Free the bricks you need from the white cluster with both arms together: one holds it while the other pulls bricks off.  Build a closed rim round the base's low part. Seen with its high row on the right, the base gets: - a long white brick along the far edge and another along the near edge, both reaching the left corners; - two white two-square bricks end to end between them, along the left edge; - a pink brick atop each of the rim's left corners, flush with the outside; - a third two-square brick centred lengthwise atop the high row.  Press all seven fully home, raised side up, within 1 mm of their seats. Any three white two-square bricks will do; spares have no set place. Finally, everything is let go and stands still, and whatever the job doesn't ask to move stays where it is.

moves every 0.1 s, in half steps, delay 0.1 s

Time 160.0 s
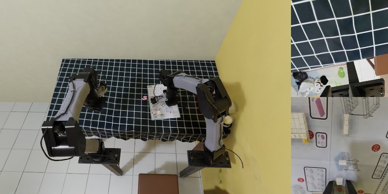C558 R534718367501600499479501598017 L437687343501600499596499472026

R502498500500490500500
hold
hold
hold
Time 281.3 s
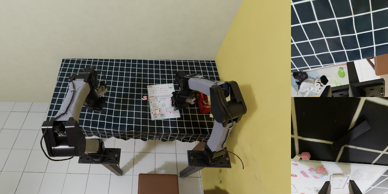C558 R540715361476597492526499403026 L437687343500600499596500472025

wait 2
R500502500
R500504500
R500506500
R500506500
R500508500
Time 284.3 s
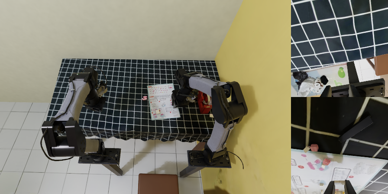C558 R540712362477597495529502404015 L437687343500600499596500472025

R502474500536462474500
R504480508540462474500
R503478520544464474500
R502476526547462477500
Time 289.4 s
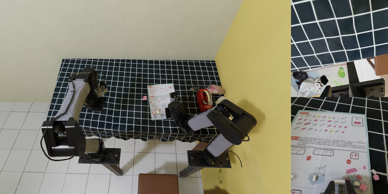C558 R535713366485556581598498520015 L437687343500600499596500472025

R500488506
R498490506
R498490504
R498494506
R496498506
R494502506
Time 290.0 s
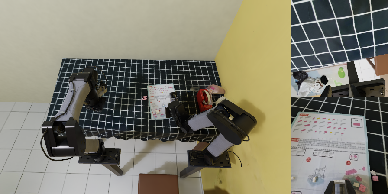C558 R535713367485556582598498519015 L437687343500600499596500472025

R494508504
R494508502
R494506504
R496504504
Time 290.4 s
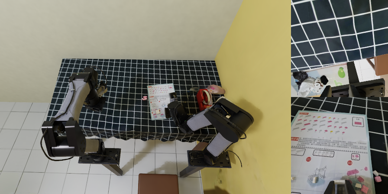C558 R534714367485555582598498519015 L437687343500600499596500472025

R496504504
R496504502
R496504502
hold
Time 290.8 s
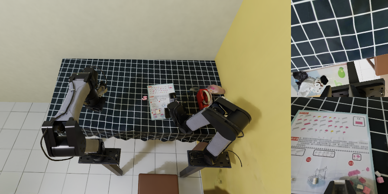C558 R534715367485555582598498519015 L437687343500600499596500472025

hold
hold
hold
hold
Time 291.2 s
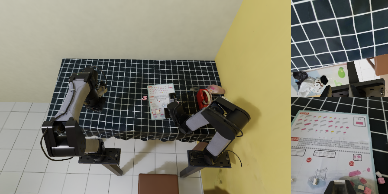C558 R534715367485555582598498519015 L437687343500600499596500472025

hold
hold
hold
R500504500
R500504500
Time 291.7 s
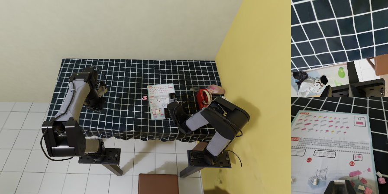C558 R533715368485555582598498519015 L437687343500600499596500472025

R500506500
hold
R500504500
hold
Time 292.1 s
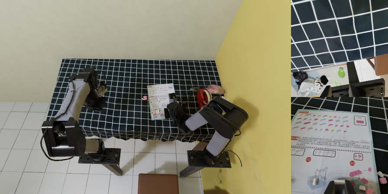C558 R533716368485555582598499519015 L437687343500600499596500472025

R500504498
hold
hold
hold
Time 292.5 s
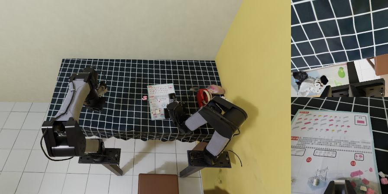C558 R533716368484554582598499519015 L437687343500600499596500472025

R502502498
R502502498
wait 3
R502502500500500500512
R502500500500500500512
R502500500500500500507
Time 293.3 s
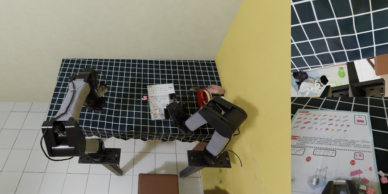C558 R533716367485555582598499519022 L437687343500600499596500472025

hold
hold
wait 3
R500464500
R500428500
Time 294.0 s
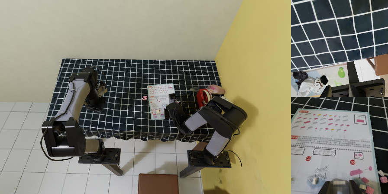C558 R533716367485555582598499519026 L437687343500600499596500472025

R500428502496484496487
R496448504493470490487
R492488500485456481494
R490506493481446477500
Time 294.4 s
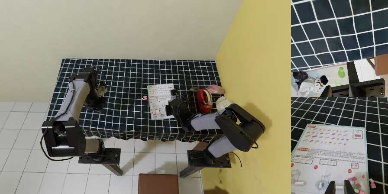C558 R534706368480553582597499524014 L437687343500600499596500472025

R480496493483440479500
R472482496489436483500
R468476498491434485500
R470480494489432485500
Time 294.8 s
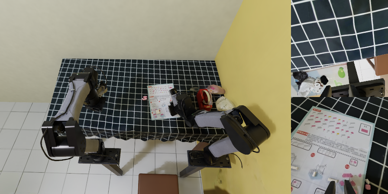C558 R536709368470563572589492544014 L437687343500600499596500472025

R473482490489432485500
R473482488489432485500
R475486485487432485500
R477490483487432485500
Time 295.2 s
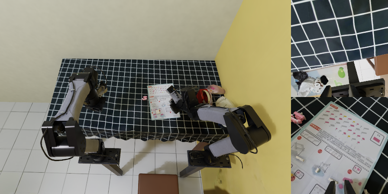C558 R535707369458569559574489566014 L437687343500600499596500472025

R481500479483434485500
R483504475481434485500
R484504473481434487500
R486500473481434487500
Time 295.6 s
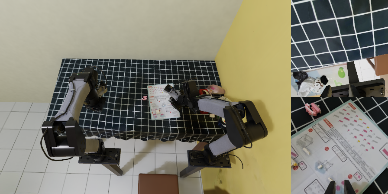C558 R533707370451576543553487584014 L437687343500600499596500472025

R488500469481434489500
R490500467479436489500
R492502465479436489500
R492502463477438489500
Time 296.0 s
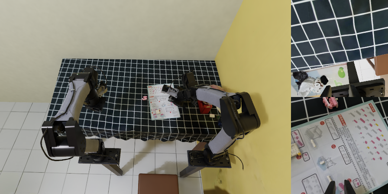C558 R533707371449582526528487595014 L437687343500600499596500472025

R494502462477438491500
R496500460475440491500
R498504458474446493500
R500506458476452495500
